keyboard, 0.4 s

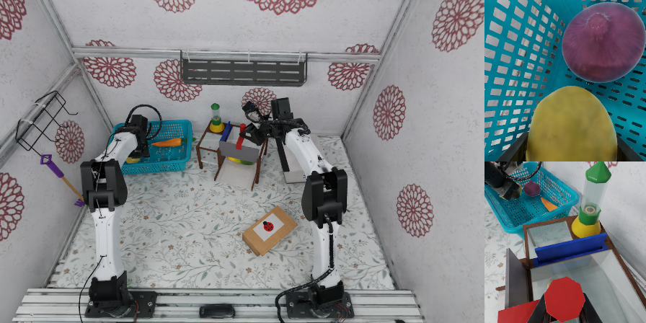R 19 649 684, -74 52 42, 50 0 87, 23. L -464 816 709, -48 81 33, 85 34 39, 64. Camera 881, 1 77 64, 100 -2 0

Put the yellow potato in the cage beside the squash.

R> x18 L> d2 r56 s11 i1 x14
